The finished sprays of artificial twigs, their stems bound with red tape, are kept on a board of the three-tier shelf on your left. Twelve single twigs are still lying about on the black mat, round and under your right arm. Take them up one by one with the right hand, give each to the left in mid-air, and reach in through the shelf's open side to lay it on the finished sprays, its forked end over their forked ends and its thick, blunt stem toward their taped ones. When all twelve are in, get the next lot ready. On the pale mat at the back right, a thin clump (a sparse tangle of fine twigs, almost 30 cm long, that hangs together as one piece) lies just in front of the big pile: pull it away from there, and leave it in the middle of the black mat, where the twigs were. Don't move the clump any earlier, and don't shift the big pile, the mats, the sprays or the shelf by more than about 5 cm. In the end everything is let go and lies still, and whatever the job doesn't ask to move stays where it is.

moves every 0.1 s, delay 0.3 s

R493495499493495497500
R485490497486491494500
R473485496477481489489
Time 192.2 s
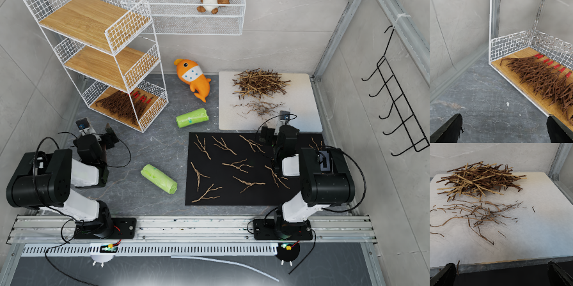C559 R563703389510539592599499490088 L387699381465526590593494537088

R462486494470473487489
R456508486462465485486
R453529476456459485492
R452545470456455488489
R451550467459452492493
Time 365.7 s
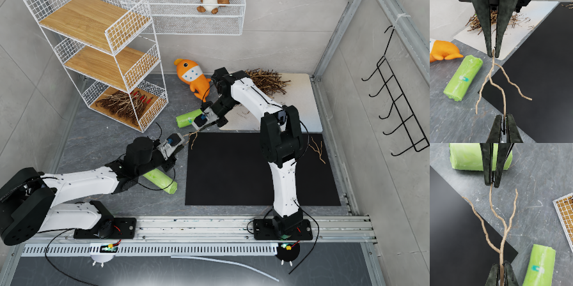C559 R486691376439575476436470570004 L471693359564541565560524424004

hold
R500499500500499501524
R500499500500499501524
R500499500500499501518
L498505499
L497507499498499502497
L497508499498499503497
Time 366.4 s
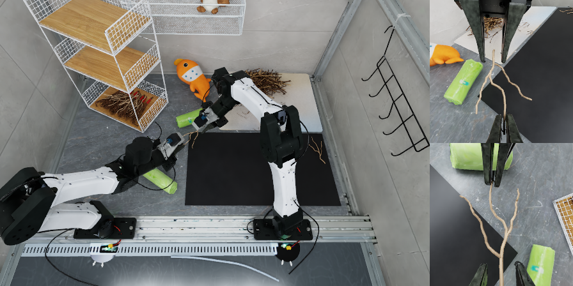C559 R486691376439575476435469569026 L472691359567538564560525424004

R509489503498502500500 L497507499498499502497
R518479507497503499500 L497506500498499502497
R531477508490512494500 L485506495498498502497
R542482507482521489500 L472505491498497501497
R547499499473531482500 L450503491498495500497
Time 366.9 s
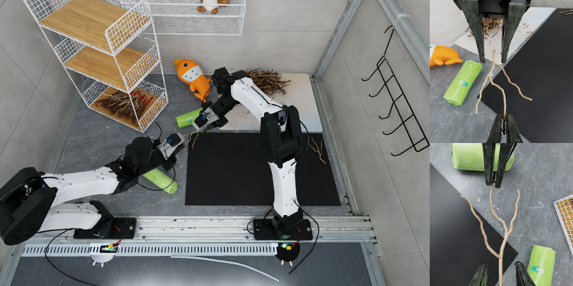C559 R487688376439575476435469569026 L472692359566538564560525424004

R547509493468537478500 L436500496498492498497
R546513491467541475506 L428503495496491498497
R547514490467544474506 L428509490493491498497
R549511491469546473505 L433514480491492498497
R549510492470547473500 L439517473489493497497
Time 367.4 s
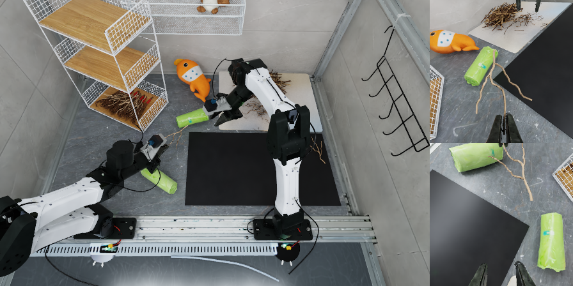C559 R503685378444579476464503593030 L447691359556536575572524435004

R549510492472548473500 L448519469488494495497
R549511492473549473500 L455519469488495493497
R549511491474549472505 L456520481488497491497
R549510492475550472505 L455512493492498490497
R549510492477551472505 L452503513496502490497
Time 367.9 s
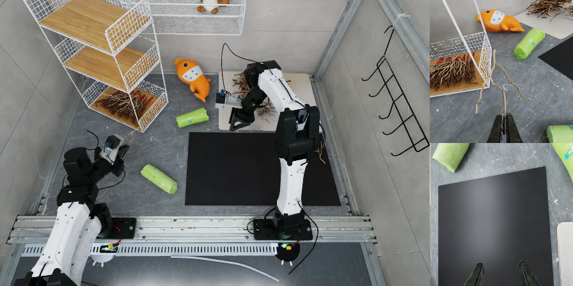C559 R518688376454585475517536592033 L418693355538539584586519453004

R549511492478551472500 L448492528502505493497
R549510492480551472500 L446485543508507498497
R549510493481552472500 L443482550511506501497
R549510492483552472500 L454481547511505503497
R550510492484553471500 L463484541509504502497
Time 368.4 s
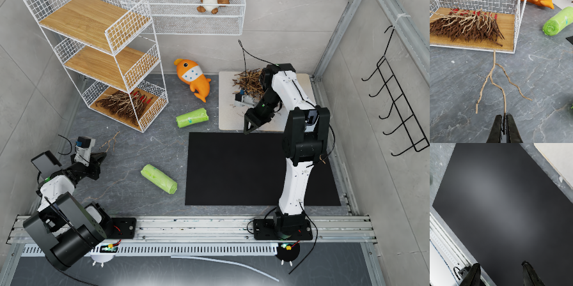C559 R535692374465590475574543551040 L395703358538549578591493460004

R550510492486553471506 L480486524507503501497
R550510493488553471506 L492489513505503500497
R550510494490553471505 L499490505504503499497
R550510496491553471500 L501491504504503499497
R550510497493554470500 L500491503504502498497
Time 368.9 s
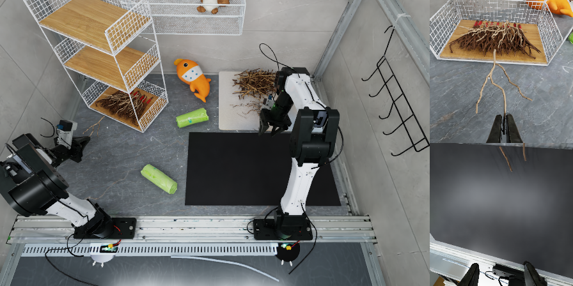C559 R553696371478594473597517482045 L381700372538545580590499457004

R550510496494554470500 L501492503503502498497
R551511496496554470505 L500493503503502498497
R552510496497554469505 L500495502
R552509496499554469500
R553509496500554469500
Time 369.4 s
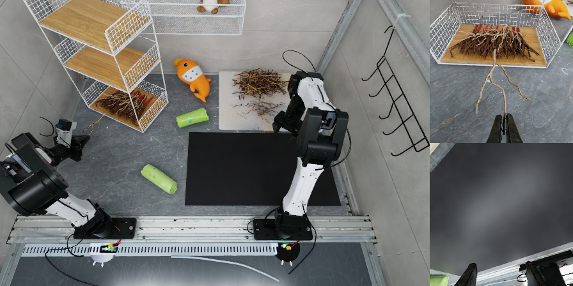C559 R567700370488595473572489431049 L381699373540543581590500456004

R553509496501554469500
R554508496503555468500 L499502499
R553509496504555468506 L499502499
R553510495504554468506
R553509495506554469505
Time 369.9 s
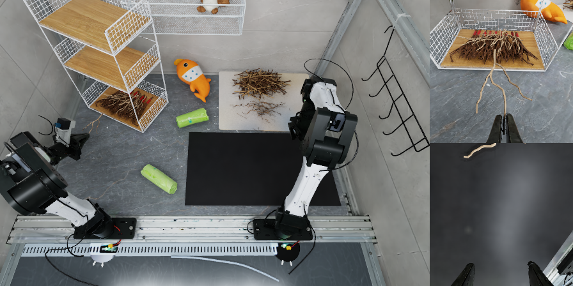C559 R583703368500597474510474404051 L382698373541541581589499455004

R554509495507553469500
R548509494506546472500
R542508495505539475500
R529507496502526482500
R520506496500516487500
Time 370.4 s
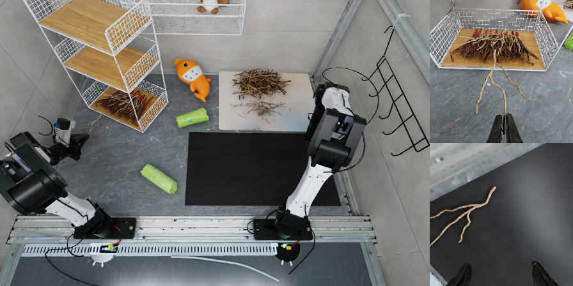C559 R599706367513596476444487418058 L381698373541541581589499455004

R515506495498508490500
R513506494497505492500
R512506494496503493500
R511505494496503494500
R510505494496502495500
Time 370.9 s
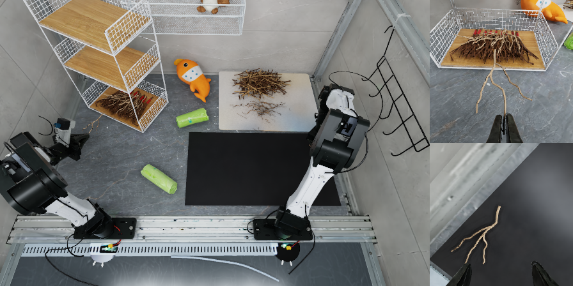C559 R603706367518596478428497431058 L381698373541541581589499455004

R507505495497501496500
R504503497498500498500
R502500499
hold
hold
